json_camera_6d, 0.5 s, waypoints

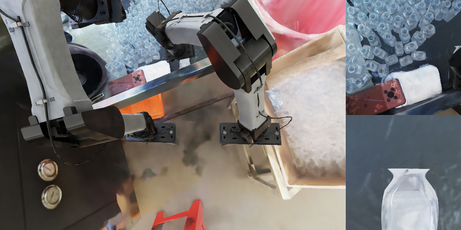R 42 -255 703, 26 -12 96, 96 -12 -27, 67. L -177 -267 452, 18 -27 95, 98 -3 -19, 92. Camera 669, -17 -22 -96
{"right": {"position": [0.042, -0.255, 0.703], "rotation": [-0.148, -0.986, -0.082, 0.955, -0.121, -0.270], "gripper": 0.067}, "left": {"position": [-0.177, -0.267, 0.452], "rotation": [-0.076, -0.962, -0.263, 0.982, -0.026, -0.190], "gripper": 0.092}}

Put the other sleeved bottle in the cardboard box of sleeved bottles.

{"right": {"position": [0.052, -0.253, 0.725], "rotation": [-0.128, -0.988, -0.084, 0.946, -0.097, -0.309], "gripper": 0.068}, "left": {"position": [-0.177, -0.267, 0.452], "rotation": [-0.076, -0.961, -0.265, 0.982, -0.025, -0.189], "gripper": 0.092}}
